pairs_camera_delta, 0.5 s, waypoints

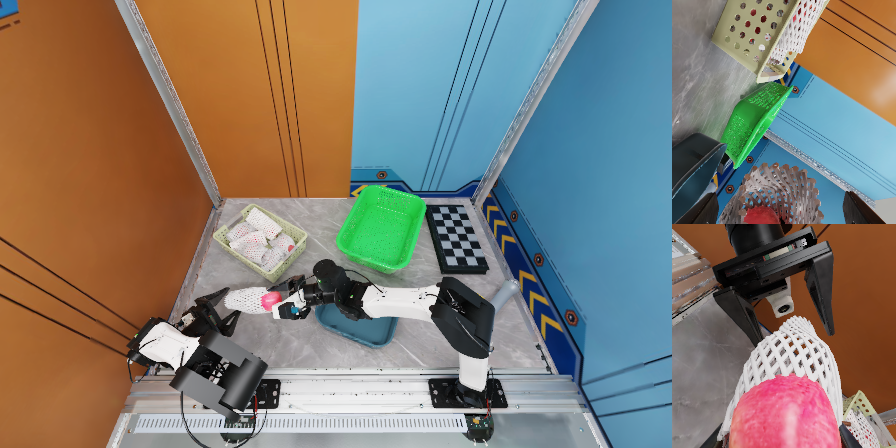R -168 204 739, -97 17 17, -18 -98 -4, 55. L -286 212 753, 47 -48 74, -33 -87 -36, 72. Camera 879, 0 -65 -76

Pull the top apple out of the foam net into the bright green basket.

R: position x=-1 y=-4 z=-2 rotation rx=+1.2 ry=-0.7 rz=+0.4 grip=-41 | L: position x=+25 y=-2 z=-4 rotation rx=+1.0 ry=+0.7 rz=+6.9 grip=+1
